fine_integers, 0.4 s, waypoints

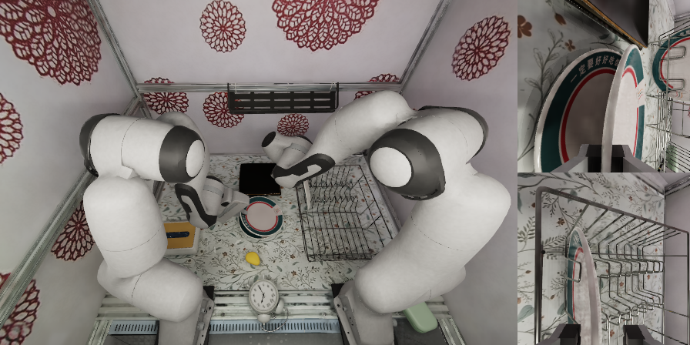R 435 -155 166, -1 -58 -81, -1 -81 58, 30. L 332 115 66, -2 -77 -64, 1 -64 77, 4. Camera -136 47 897, 64 0 -76, -2 -100 -1
43497,-15510,16612,25219,-120,-100,3000,33181,11471,6632,22614,54,-295,399

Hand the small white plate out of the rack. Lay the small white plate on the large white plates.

43553,-15456,16582,25300,-110,-74,0,33192,11418,6643,22610,34,-286,4356
